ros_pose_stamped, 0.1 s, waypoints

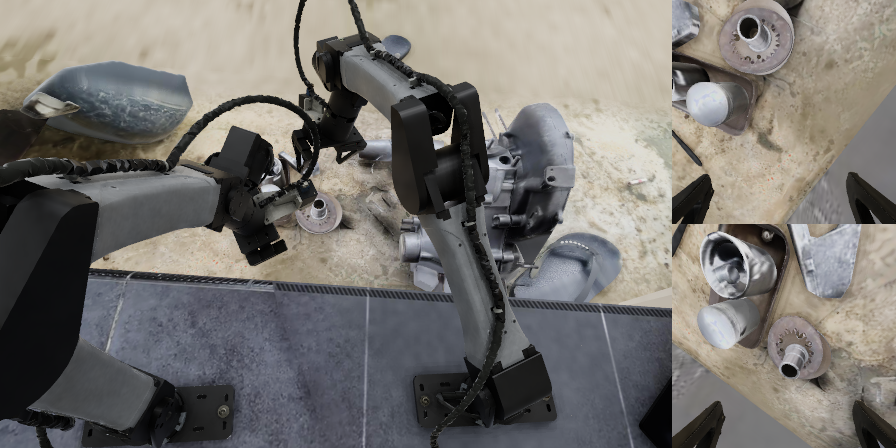R 442 -7 133, -17 29 -94, 41 -85 -33, 92. L 293 98 155, 22 -16 -96, -91 -39 -14, 93. Camera 18 2 776, 41 -5 -91, -5 -100 3
right_pose: {position: {x: 0.4423, y: -0.0068, z: 0.1329}, orientation: {x: -0.960, y: -0.222, z: 0.051, w: 0.162}}
right_gripper: {position: 0.0919}
left_pose: {position: {x: 0.2928, y: 0.0978, z: 0.1547}, orientation: {x: 0.824, y: -0.551, z: 0.135, w: 0.006}}
left_gripper: {position: 0.0928}

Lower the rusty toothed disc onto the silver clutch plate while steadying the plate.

right_pose: {position: {x: 0.4477, y: -0.0122, z: 0.1580}, orientation: {x: -0.960, y: -0.227, z: 0.046, w: 0.160}}
right_gripper: {position: 0.0932}
left_pose: {position: {x: 0.2925, y: 0.0986, z: 0.1550}, orientation: {x: 0.825, y: -0.549, z: 0.134, w: 0.004}}
left_gripper: {position: 0.0932}
